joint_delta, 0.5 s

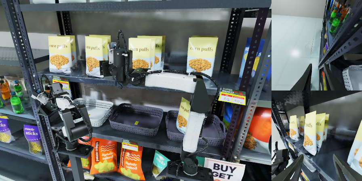R joints 90 87 90 -1 52 -1, 134 116 472, 79 62 3, 62 -79 -2, 75. L joints 51 31 27 -32 -35 -26, 62 538 182, -2 88 -48, 100 6 6, 30. Camera -597 -207 675, 89 23 -40, 25 -97 0

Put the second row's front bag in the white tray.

R410603688531307432501 L511502519510508512499
